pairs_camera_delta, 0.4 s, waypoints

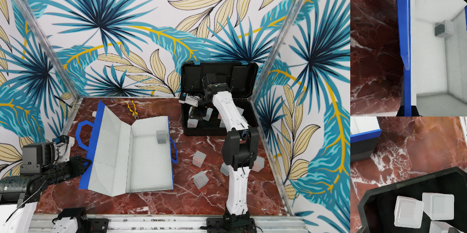R 87 -29 929, -43 29 86, 25 -87 42, 76. L -321 171 676, 33 -1 94, 89 -34 -32, 5. Camera 884, 1 -62 -78

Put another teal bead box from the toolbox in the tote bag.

R: position x=+113 y=-12 z=+91 rotation rx=-1.9 ry=-3.9 rz=+11.7 | L: position x=+0 y=+0 z=+0 rotation rx=+0.0 ry=+0.0 rz=-0.1 grip=-5
